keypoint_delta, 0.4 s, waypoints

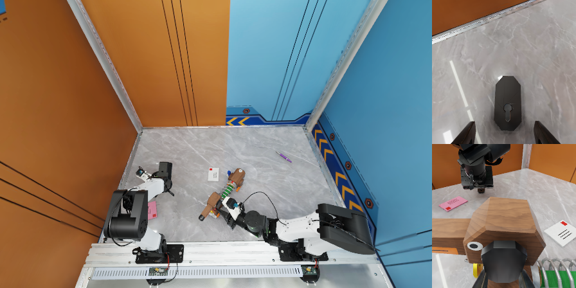R 9 779 272, -79 25 56, 58 1 81, 31. L -356 856 411, -65 70 30, 44 2 90, 57. Camera 892, -1 78 63, 100 2 0

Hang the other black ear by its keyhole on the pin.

R500500500517501525481500475 L483516509507499509501502502
